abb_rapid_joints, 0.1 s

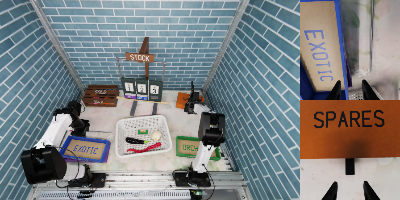R joints -7 111 75 -22 5 8, 469 -375 68, 50 -15 -85, -28 -96 0, 41. L joints 11 80 65 -71 0 -71, 238 347 139, 6 1 -100, 99 -16 6, 34. Camera -126 -51 893, 64 -1 -76, -1 -100 1
T_ROB_R: MoveAbsJ [-6.8,111.3,74.6,-21.8,5.4,7.9], vmax, fine, tool0;
T_ROB_R: g_MoveTo 40.8;
T_ROB_L: MoveAbsJ [10.6,80.0,64.5,-71.0,0.0,-70.8], vmax, fine, tool0;
T_ROB_L: g_MoveTo 34.2;

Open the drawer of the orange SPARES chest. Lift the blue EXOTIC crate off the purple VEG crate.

T_ROB_R: g_MoveTo 40.4;
T_ROB_L: MoveAbsJ [10.9,80.6,62.6,-71.7,0.3,-72.0], vmax, fine, tool0;
T_ROB_L: g_MoveTo 33.1;
